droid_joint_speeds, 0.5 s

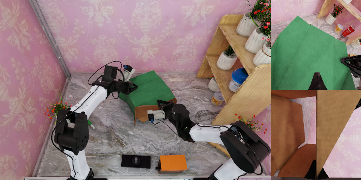R joints 35 93 37 43 8 -88, 387 -62 153, 86 45 -24, 21 11 97, 2. L joints -16 106 87 -22 39 2, 450 68 206, 37 -77 -51, -68 -60 41, 0. Camera -117 69 891, 62 0 -78, 0 -100 0

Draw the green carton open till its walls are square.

[0.01, 0.00, 0.01, -0.01, 0.01, 0.00, 1.00, -0.11, 0.34, 0.34, 0.08, -0.02, 0.42, 1.00]
